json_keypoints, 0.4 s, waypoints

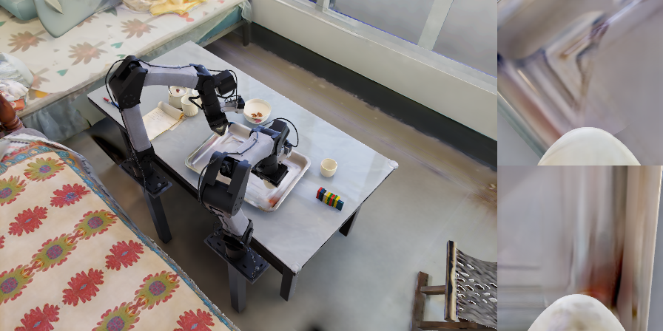R 234 -167 100, 18 3 -98, 11 -99 -1, 55. L 295 134 101, 16 -9 -98, -47 -88 1, 57. Camera -387 -638 1106, 47 43 -77, 68 -74 0
{"right": {"points": [211.5, -170.9, 217.6, 229.4, -130.0, 100.2, 237.8, -204.2, 99.3]}, "left": {"points": [275.5, 145.3, 218.8, 276.5, 100.5, 101.1, 312.5, 168.4, 100.6]}}

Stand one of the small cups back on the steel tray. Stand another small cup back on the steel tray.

{"right": {"points": [211.3, -134.3, 197.8, 231.9, -114.6, 80.0, 236.2, -148.7, 80.1]}, "left": {"points": [284.2, 110.3, 197.7, 295.9, 82.1, 80.2, 313.8, 113.3, 80.0]}}
